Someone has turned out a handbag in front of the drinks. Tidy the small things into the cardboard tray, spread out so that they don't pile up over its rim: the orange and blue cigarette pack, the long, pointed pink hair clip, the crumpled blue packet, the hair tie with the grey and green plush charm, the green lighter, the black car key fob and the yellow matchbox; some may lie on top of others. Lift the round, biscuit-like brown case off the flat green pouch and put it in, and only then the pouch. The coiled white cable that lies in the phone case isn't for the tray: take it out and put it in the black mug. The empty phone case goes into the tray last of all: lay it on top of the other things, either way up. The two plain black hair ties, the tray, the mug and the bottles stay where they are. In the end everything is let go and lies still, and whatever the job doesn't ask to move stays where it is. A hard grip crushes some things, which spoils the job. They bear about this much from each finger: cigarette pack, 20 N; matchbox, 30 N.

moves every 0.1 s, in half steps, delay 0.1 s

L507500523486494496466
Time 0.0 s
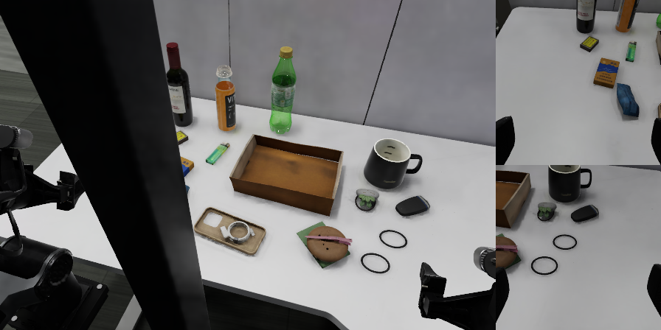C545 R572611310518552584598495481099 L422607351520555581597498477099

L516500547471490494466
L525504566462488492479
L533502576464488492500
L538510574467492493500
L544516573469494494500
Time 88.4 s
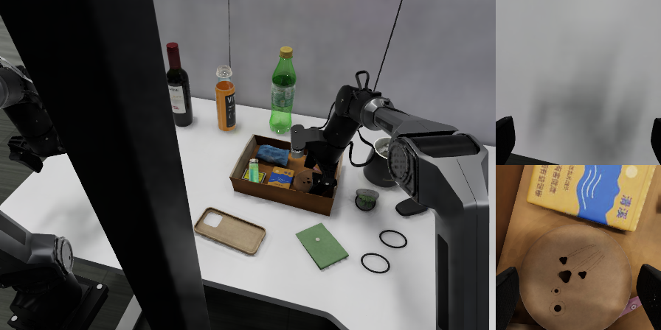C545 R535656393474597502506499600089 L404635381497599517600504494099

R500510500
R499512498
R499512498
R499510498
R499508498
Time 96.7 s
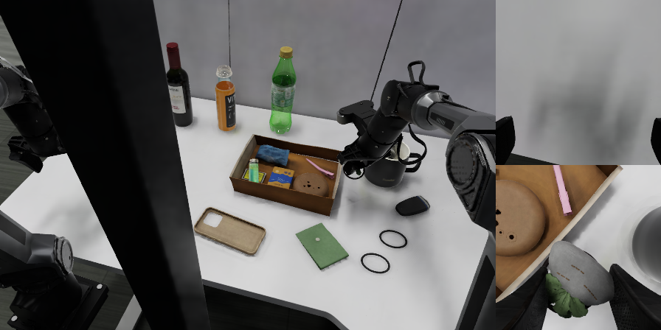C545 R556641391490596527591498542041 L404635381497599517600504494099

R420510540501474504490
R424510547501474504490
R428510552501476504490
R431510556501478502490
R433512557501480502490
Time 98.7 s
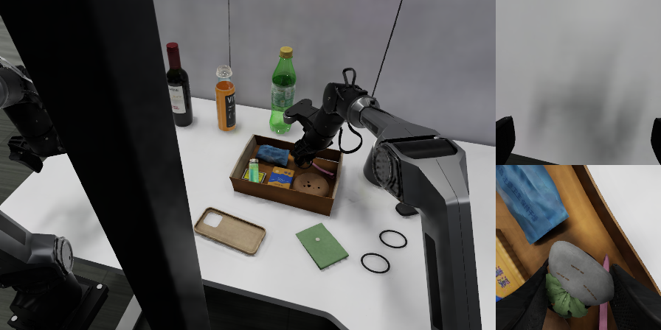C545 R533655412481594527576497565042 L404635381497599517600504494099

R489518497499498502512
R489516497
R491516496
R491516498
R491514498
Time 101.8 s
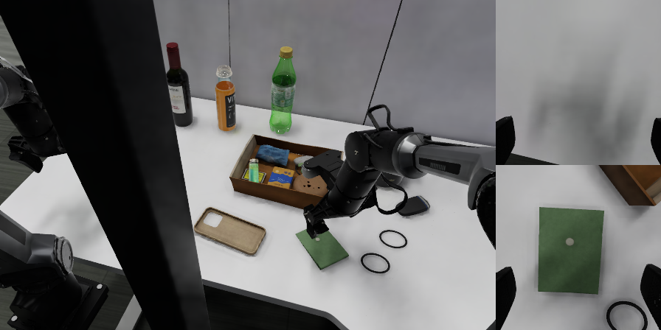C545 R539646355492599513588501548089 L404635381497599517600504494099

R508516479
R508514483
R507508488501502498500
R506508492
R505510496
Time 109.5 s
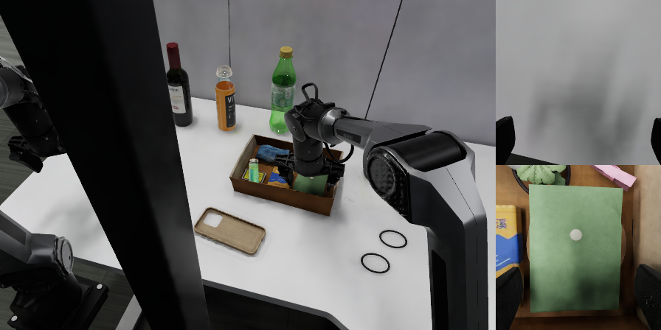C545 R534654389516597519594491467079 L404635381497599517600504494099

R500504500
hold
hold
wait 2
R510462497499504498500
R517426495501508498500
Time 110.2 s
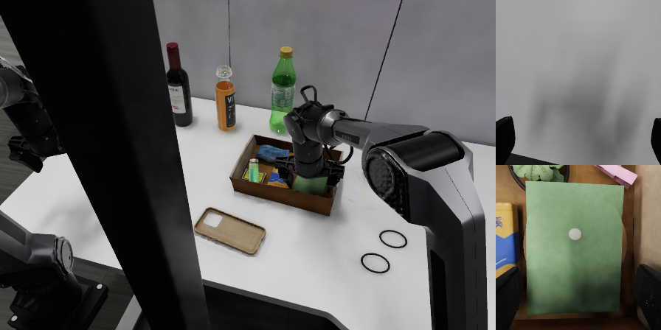C545 R534655388517597519594490468079 L404635381497599517600504494099

R545424489505516494500
R566432485508524491500
R584456482509530489479
R597478476509534487479
R601488475509534487489
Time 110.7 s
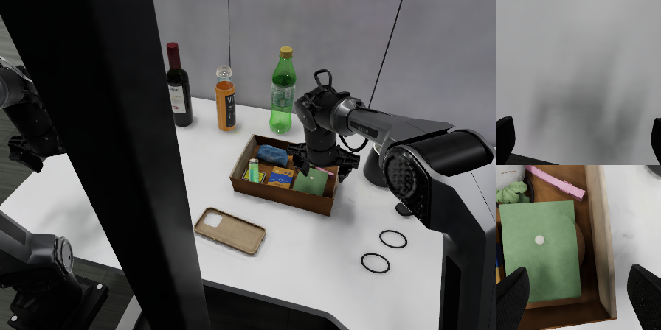C545 R543644387523595520589487457064 L404635381497599517600504494099

R598492478511534486500
R594494481515532487500
R592496481516532489500
R592502481518532489500
R593506483518532489500
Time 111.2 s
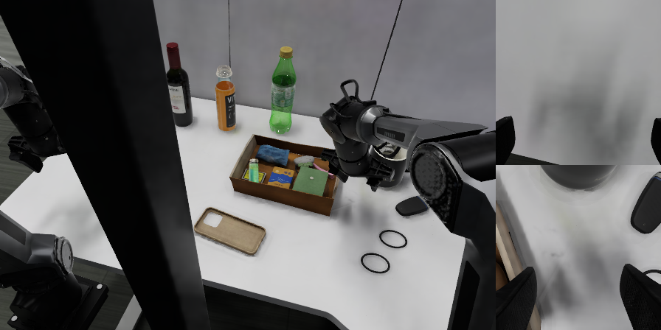C545 R561645381537591520576483437059 L404635381497599517600504494099

R589512483518530489500
R579512485518526491500
R563510488515520494500
R552508491513516494500
R543506492511512495500
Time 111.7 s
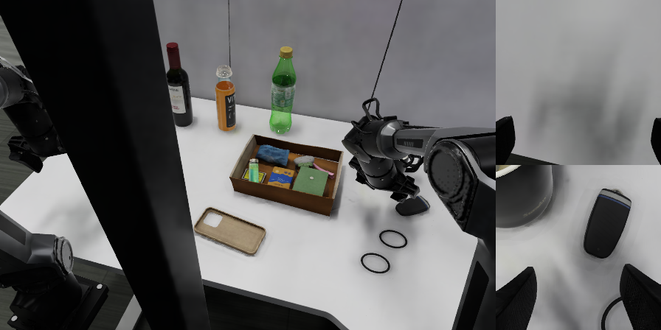C545 R576649379547586522563485424059 L404635381497599517600504494099

R538506493509512495500
R533506492507510496500
R527502494506508498500
R525504493503508497500
R523504493503508497500
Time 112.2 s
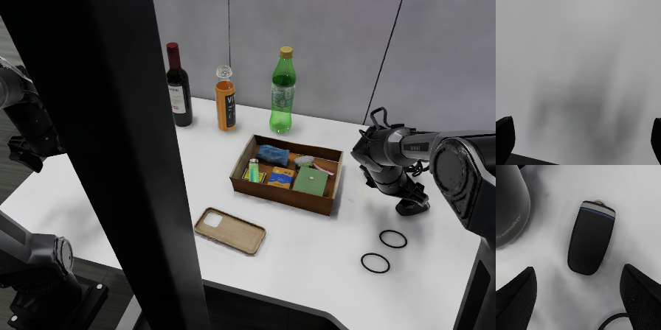C545 R582651378550583523558488419059 L404635381497599517600504494099

R523506493503508497500
R525510493503506497500
R521508492
R515506494
R510504493
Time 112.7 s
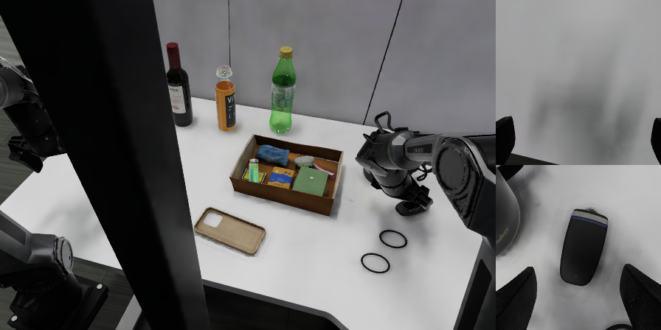C545 R585652377552582525555490417059 L404635381497599517600504494099

R508504493
R508504493
R508502493
R508502493
R505502496
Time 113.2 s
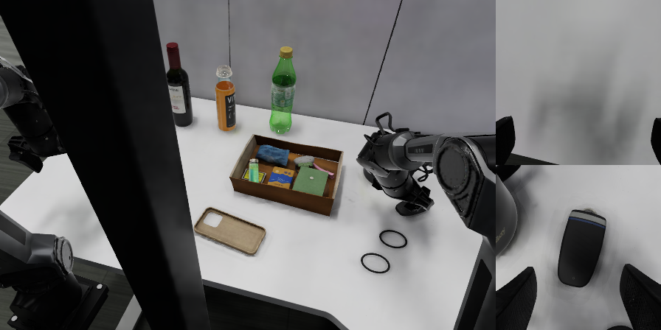C545 R585652377552582524555490417059 L404635381497599517600504494099

R503500497
hold
hold
R512516507
R525534514
R530544518
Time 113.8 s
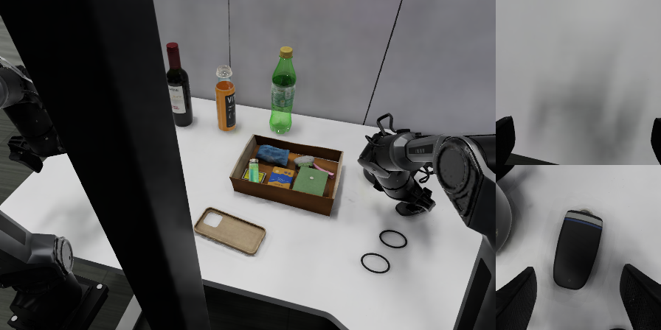C545 R587653377552582523554488417059 L404635381497599517600504494099

R528542525504500501500
R520530525507500502500
R513520523507500502500
R508510519
R503504516
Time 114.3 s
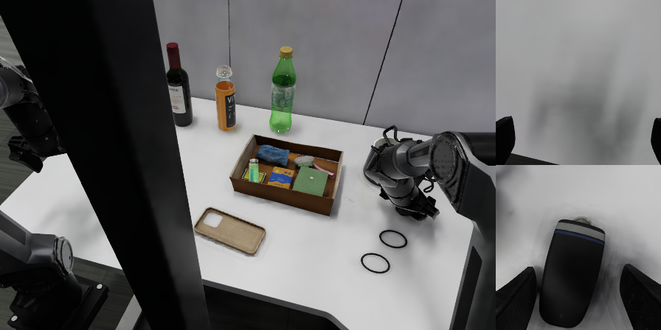C545 R592662378553582522554488417059 L404635381497599517600504494099

R500500513502500501470
R497498511502500501470
R497496511502498501483
R498496509502500501489
R498496509502500501489
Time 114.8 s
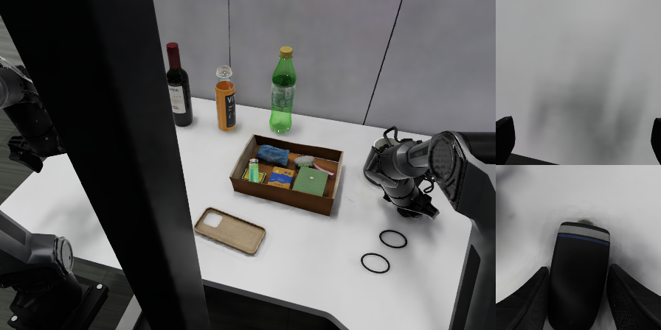C545 R593662379553582522554488416040 L404635381497599517600504494099

R498496507502500501489
R497482503
R498470499
R497444497
R499420498
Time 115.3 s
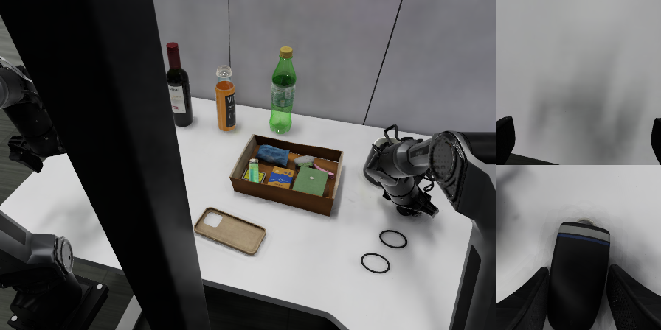C545 R592661380552582523554489417040 L404635381497599517600504494099

R501434498
R501458498
R499482496
R499488496
R499488498
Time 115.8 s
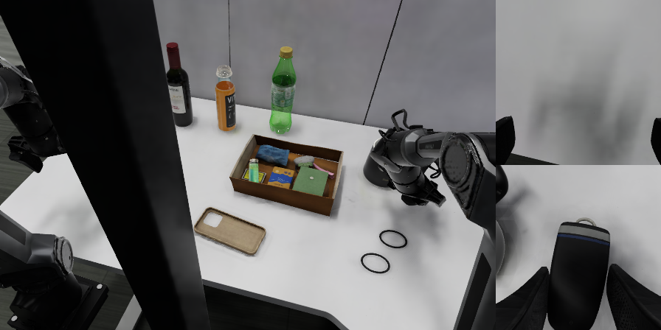C545 R592653380552582523554490416040 L404635381497599517600504494099

R499488498
R499490498
R500494500
hold
hold
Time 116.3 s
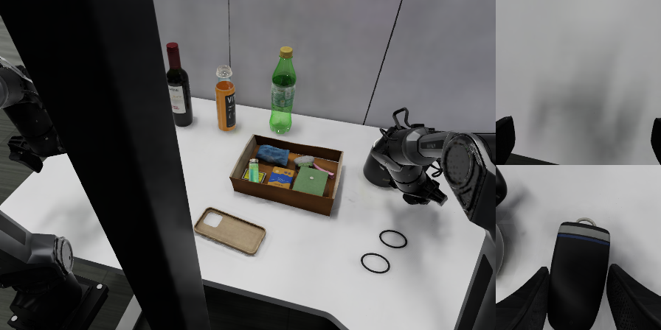C545 R593652380552582523553489416040 L404635381497599517600504494099

hold
R485468500500494500490
R471436500499490502490
R444440502497480503490
R425462501495474506490
R413488502495470506490
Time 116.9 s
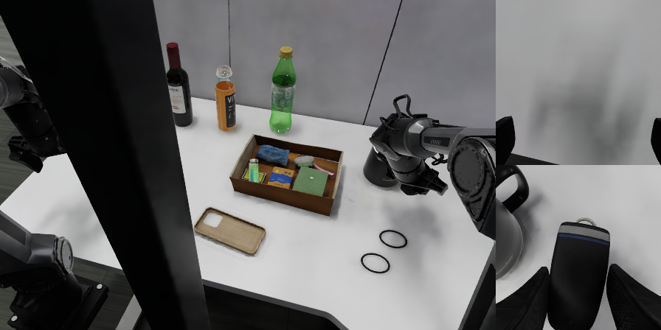C545 R587643380550583526559490420039 L404635381497599517600504494099

R409502502495468506490
R409506503495468506490
R408508506495466506490
R407506510497466505490
R406506515500466506490
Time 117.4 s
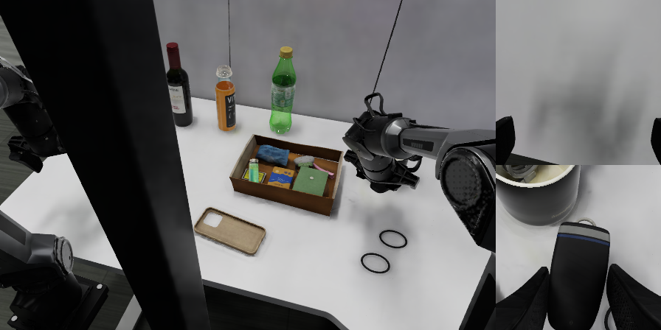C545 R570642380542585532575488434039 L404635381497599517600504494099

R406504519502466506490
R405502524504466505490
R404502528503466503490
R405508530503466503490
R406510529502468501490
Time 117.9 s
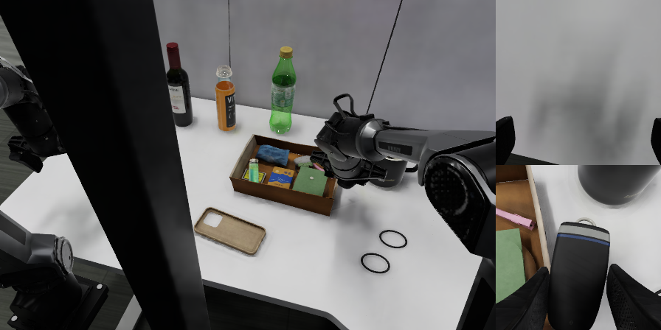C545 R552641384531586541588491453039 L404635381497599517600504494099

R407510531502468501490
R408510533504468501490
R408510535505468503490
R409510537504468501490
R409508539506468500490
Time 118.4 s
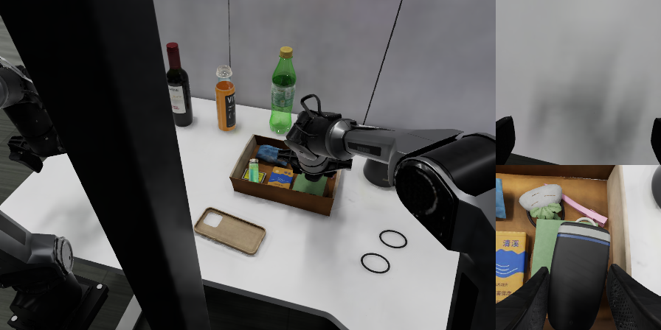C545 R534642389522585549596492472039 L404635381497599517600504494099

R413520538506470500490
R422528533506474500490
R441530526504480501490
R464536519502486499490
R479538514502490499490
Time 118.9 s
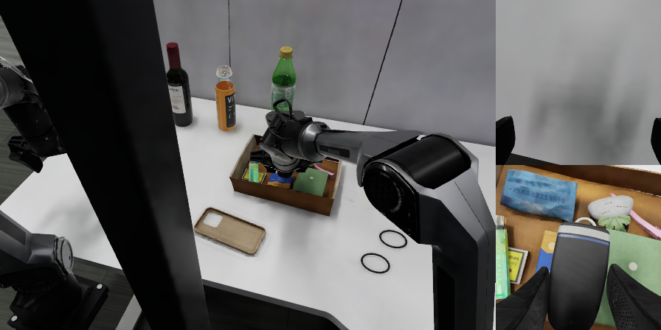C545 R520645395514583554599492487039 L404635381497599517600504494099

R484540511502492499490
R486536510502494501490
R489532505
R490532503
R494532502
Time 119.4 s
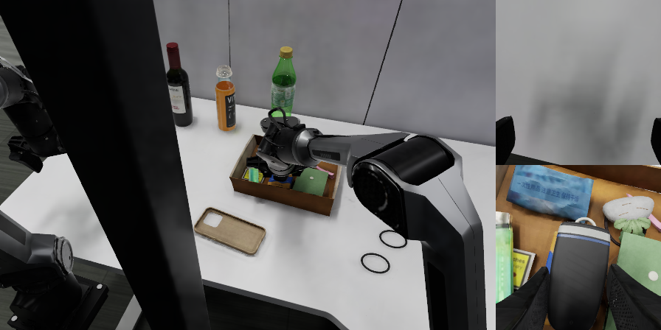C545 R519650397512583555599492490039 L404635381497599517600504494099

R494534500
R494534500
R494528500
R496522499500498500514
R496516499500498500511
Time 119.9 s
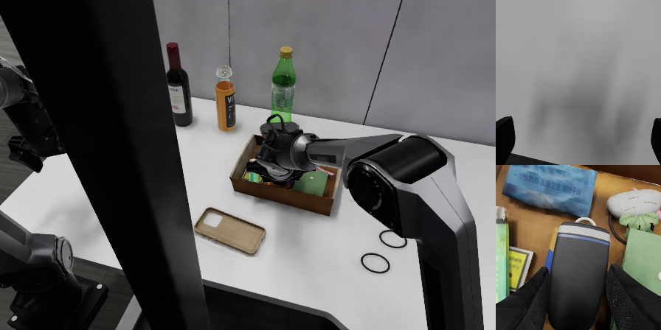C545 R519653397512583555599492490041 L404635381497599517600504494099

R494514500500498500507
R493516498
R495516497
R495514497
R498510499
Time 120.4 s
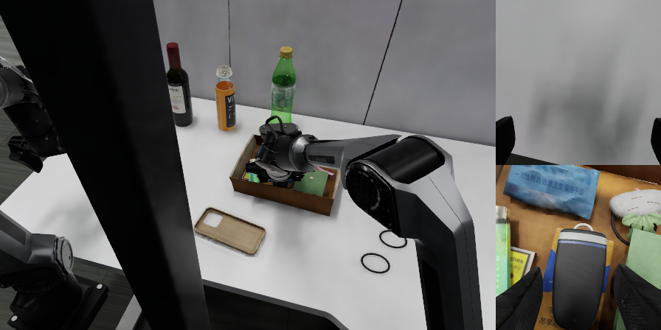C545 R518654397512582556599492491050 L404635381497599517600504494099

R499506498
hold
hold
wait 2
R496464495498496499500
R493428490495492497500
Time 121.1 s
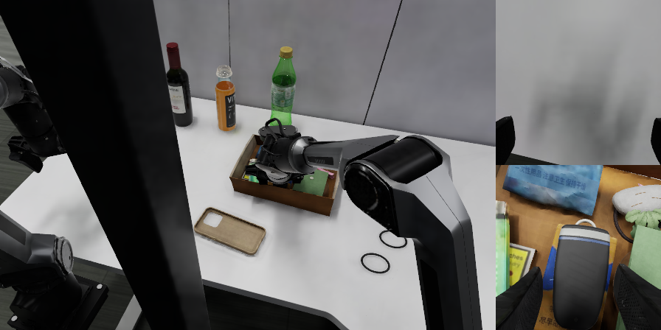C545 R518655397512583555599492491050 L404635381497599517600504494099

R481424476487478491500
R471430465482468489500
R464456456478460488540
R463474450476458488540
R463482450478456490530
